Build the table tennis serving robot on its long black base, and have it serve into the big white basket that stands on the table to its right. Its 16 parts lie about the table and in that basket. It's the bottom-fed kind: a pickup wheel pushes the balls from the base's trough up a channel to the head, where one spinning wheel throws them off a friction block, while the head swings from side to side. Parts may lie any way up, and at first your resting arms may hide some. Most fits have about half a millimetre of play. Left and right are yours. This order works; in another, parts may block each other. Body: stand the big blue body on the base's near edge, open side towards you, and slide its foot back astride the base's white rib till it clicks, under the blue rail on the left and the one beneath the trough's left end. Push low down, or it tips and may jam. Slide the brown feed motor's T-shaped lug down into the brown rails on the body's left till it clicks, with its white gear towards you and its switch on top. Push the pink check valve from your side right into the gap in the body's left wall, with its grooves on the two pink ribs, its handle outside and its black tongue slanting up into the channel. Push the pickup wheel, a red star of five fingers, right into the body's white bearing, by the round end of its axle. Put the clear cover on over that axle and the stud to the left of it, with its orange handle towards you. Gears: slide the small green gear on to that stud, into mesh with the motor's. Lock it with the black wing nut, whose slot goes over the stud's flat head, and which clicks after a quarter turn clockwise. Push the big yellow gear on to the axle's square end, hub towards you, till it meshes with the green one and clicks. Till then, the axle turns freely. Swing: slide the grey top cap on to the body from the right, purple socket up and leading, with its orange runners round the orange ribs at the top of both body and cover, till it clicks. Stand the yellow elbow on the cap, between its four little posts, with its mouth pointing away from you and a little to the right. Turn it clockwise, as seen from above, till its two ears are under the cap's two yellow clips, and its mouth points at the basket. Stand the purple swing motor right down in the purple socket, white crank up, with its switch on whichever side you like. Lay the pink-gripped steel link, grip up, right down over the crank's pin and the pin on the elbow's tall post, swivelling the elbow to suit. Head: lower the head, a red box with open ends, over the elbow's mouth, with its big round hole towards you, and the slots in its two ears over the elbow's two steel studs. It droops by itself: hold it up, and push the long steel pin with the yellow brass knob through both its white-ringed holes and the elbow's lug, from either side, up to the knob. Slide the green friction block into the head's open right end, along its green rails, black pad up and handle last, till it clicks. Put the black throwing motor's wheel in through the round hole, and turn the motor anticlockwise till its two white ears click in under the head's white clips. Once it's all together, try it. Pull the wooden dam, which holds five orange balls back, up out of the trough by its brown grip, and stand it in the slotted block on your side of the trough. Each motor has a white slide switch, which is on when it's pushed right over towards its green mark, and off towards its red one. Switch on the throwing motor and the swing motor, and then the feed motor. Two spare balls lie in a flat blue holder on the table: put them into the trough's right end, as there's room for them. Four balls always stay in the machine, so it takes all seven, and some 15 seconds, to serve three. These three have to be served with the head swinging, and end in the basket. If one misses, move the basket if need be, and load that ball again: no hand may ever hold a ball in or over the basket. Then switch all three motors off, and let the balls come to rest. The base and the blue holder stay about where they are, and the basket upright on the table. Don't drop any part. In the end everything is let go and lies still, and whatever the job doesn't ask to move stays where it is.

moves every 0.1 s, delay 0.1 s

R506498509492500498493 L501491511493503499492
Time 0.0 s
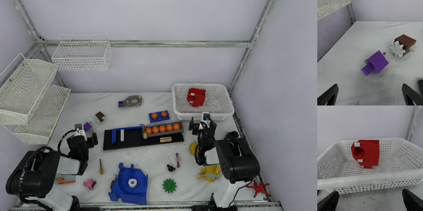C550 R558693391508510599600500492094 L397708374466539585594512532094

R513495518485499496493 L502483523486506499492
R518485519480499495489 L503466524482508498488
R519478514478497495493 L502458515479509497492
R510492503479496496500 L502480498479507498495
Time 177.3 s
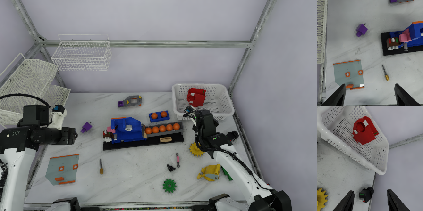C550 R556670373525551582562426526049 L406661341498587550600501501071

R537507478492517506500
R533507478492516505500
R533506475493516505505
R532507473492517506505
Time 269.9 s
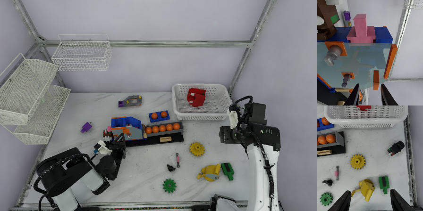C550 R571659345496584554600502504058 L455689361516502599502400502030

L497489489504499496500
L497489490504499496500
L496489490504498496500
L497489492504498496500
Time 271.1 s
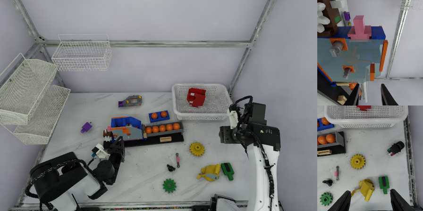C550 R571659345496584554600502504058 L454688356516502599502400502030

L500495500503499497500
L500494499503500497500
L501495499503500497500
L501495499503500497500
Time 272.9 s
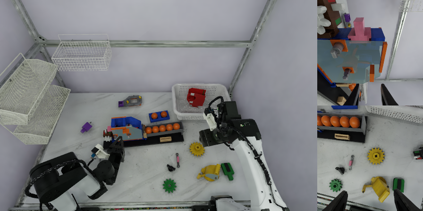C550 R551667345483590540596506528069 L454688356515502599501400502030

R467527494492490498500 L501494499502501497500
R476522496494493498500 L501494499502501497500
R477522494494494498506 L501494500502501497500
R475523491494493497506 L501494500502501497500
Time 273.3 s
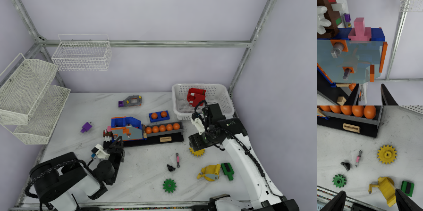C550 R541674343480593531592507539074 L454688356515502599501400502030

R469528486493490496500 L501494500502501497500
R477523489494493496500 L502494500502501497500
R480523487494493496506 L502494500502501497500
R479523485494493495506 L502494500502501497500
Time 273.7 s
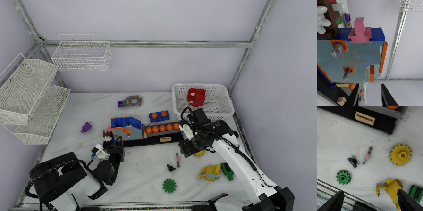C550 R531681338479595523586507550081 L454688356515502599501400502030

R474528479493490494500 L501494500502501497500
R481523483494493495500 L501494500502501497500
R484523481495493495500 L501494500502501498500
R484524478495492494500 L502494500502501498500
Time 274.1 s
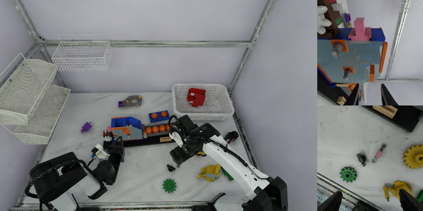C550 R523688333481597515581507559084 L454688356515502599501400502030

R480528471494489493500 L502494500502501498500
R486523478495492493500 L502495500502501498500
R489524477496493493500 L501495500502501498500
R490525475497493492500 L501494500502501498500
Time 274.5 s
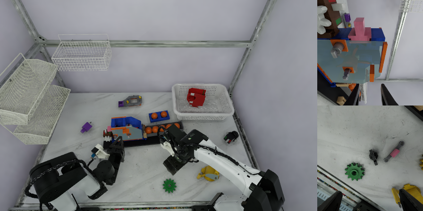C550 R516695325484598509573506569084 L454688356515502599501400502030

R489529469496490491500 L501494500502501498500
R493525475496493492500 L502495499502501498500
R498524483497496493500 L502495499502501498500
R501523487498498494500 L502495500
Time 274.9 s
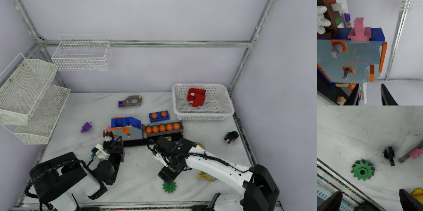C550 R511702316489599504565504576084 L454687356515502599501400502030

R502523488499498495500 L501495500
R503521489499498495500 L501495500
R503517491499498496500 L501495500
R503515493499499496500 L500495500
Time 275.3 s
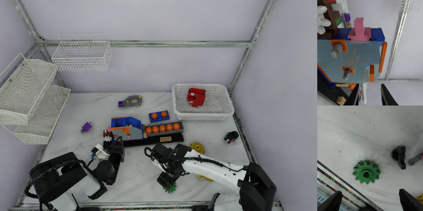C550 R511707313491600503562504578084 L454687356515502599501400502030

R504514493499499495500 L501495500
R505513493499499495500 L501495500
R505513492499499495500 L501495500
R506513492499499495500 L501495500
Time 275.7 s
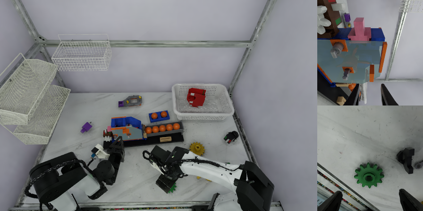C550 R510711312491600503561503579084 L454687356515502599501400502030

R506511493499499495500 L501495500
R507509495499500495500 L501495500
R508506496499500496500 L501495500
R508506496499500496500 L501495500
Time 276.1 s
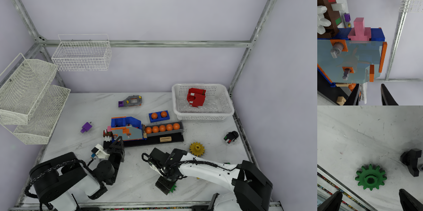C550 R509712311492600503560503580084 L454687356515502599501400502030

R509506495498500496500 L501495500
R509505496498500496500 L501495500
R509505496498500495500 L501495500
R509504496499500495500 L501495500
R509504496499500495500 L501495500
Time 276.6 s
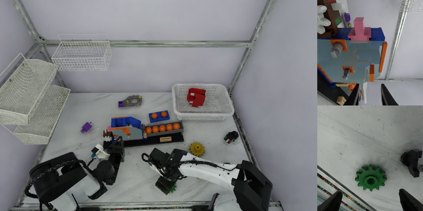C550 R509712311492600503560503580084 L454687356515502599501400501030

R509504496499500495500 L501495500
R509504496499500496500 L500495500
R509504496498500496500 L500495500
R509504495498500496500 L500495500
R509504496499500495500 L500495500
R509504496499500495500 L500495500
R509504496499500495500 L500495500
R509504496498500496500 L500495500
R509504495498500496500 L500495500502500498500
R509504496498500496500 L500495500
R509504496499500495500 L500495500502500498500
R509504496499500495500 L500495500
R509504496499500495500 L500495500
R509504496499500495500 L500495500
R509504496498500496500 L500495500
R508504495498500496500 L500495500502500498500
R509504495498500496500 L499495500502500498500
R509504496499500495500 L499495500502499498500
R509504496499500495500 L500495500
R509504496499500495500 L500495500502500498500
R509504496499500495500 L499495501502499498500
R509504496498500496500 L499495500502499498500
R508504495498500496500 L500495500502500498500
R508504495498500496500 L499495501502499498500
R508504496498500496500 L499495501502499498500
R508504496498500496500 L499495500502499498500
R508504495498500496500 L499495500502499498500
R508504496499500496500 L499494500502499498500
R509504496499500496500 L499495501502499498500
R509504496498500496500 L499494501502499498500
R508504496498500496500 L499494501502499498500
R507503496498500496500 L499495500502499498500
R508503496499500496500 L499494500502499498500
R508503496499500496500 L499494501502499498500
R507503496499500496500 L499495501502499498500
R507503496498500496500 L499495501502499498500
R507503496498500496500 L499495500502499498500
R507503496498500496500 L499494500502499498500
R507503496499500497500 L499494501502499498500
R507502496499500497500 L499494501502499498500
R507502496499500497500 L499494501502499498500
R506502496499500497500 L499495500502499498500
R506502496499500497500 L499495500502499498500
R506502496499500497500 L499495500502499498500
R506502496499501497500 L499494501502500498500
R506502496499501497500 L499494501502500498500
R506502497 L499495500502500498500
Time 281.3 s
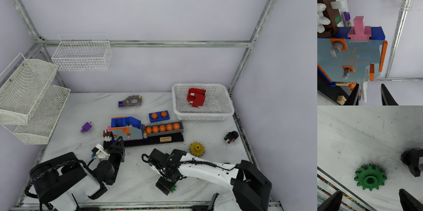C550 R510713311493600502560502580084 L454688356516502599501400502030

R505502498 L500495500
R505502498 L500495500502500498500
R505502498 L500494500502500498500
R504502498 L500494500502500498500
R504506498 L500495500502500498500
R504510498 L500495500502500498500
R504513498 L500494500502500498500
R502513499499500500500 L500495500502500498500
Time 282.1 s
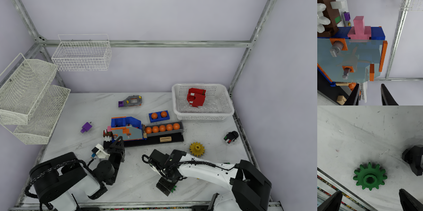C550 R511715310496600501560502580084 L454688356516502599501400502030

R500511501 L500495500502500498500
R498510502 L500495500502500498500
R498510502 L500495500502500498500
R499508501 L500495500502500498500
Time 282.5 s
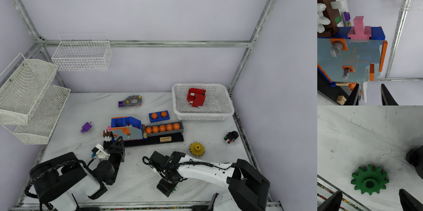C550 R511717310495600501560502580084 L454688356516502599501400502030

R500505501 L500495500502500498500
R500503501 L500495500502500498500
R500502501 L500494500502500498500
R501502500 L500494500502500498500
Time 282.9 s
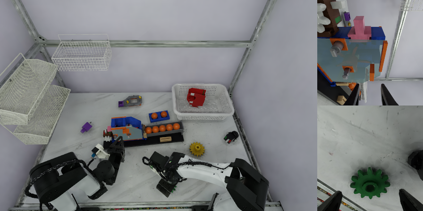C550 R511718310495600502560502580084 L454688356516502599501400502030

R501502500 L500494500502500498500
R501502500 L500494500502500498500
R501502500 L500494500502500498500
R501502500 L500494500502500498500
R501502501 L500494500502500498500
R501502500 L500494500502500498500
R501502500 L500494500502500498500
L500494500502500498500
L500494500502500497500
R501504499 L500494500502500497500
R501507500 L500495500502500497500
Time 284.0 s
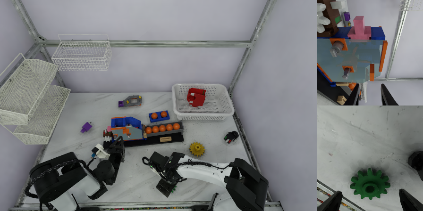C550 R511719310495600502560502580084 L454688356516502599501400502030

R501509500 L500495499502500497500
R499509500 L500495499502500497500
R498509501 L499495500502500497500
R498508501 L499495500502499497500
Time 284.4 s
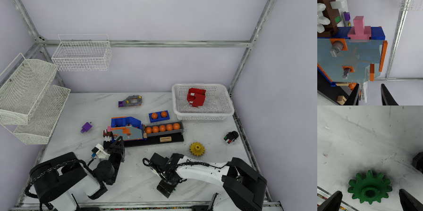C550 R512722310496600501560502580084 L454688356516502599501400501030

R498505501 L499495500502500497500
R498502501 L500495500502500497500
L499495500502499497500
L500495499502500497500
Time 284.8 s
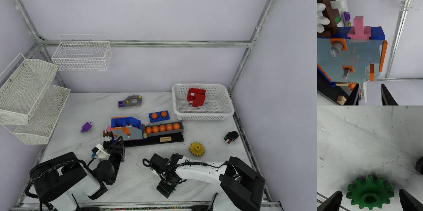C550 R511723310495600502560502580084 L454687356516502599501400501030

L499495500502500498500
L498495500502499498500
L499495500502499497500
L499495499502500497500
L499495500502499497500
L498495500502499497500
L499495500502499497500
L498495500502499498500
L499495500502500498500
R500500500500500500460 L498495500
R501500500500500500460 L499495500502500497500
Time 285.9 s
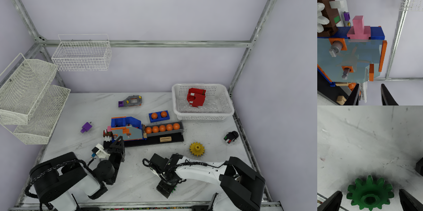C550 R511723310495600502560502580075 L454687356516501599501400501030

R500500500500500500460 L499495499502500497500
R500500500500500500460 L500495499502500497500
R500500500500500500460 L499495499502500497500
L499495499502500497500
